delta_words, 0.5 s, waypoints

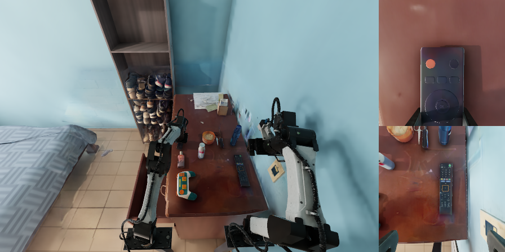R 310 534 373, -1 89 45, 100 2 -1, 94. L -62 818 650, 4 93 37, 99 1 -13, 39. Camera 839, 0 72 70, 100 0 0

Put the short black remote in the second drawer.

R right 0 L right 3 up 21 away 7 tipaway 2 tipright 1 close 11
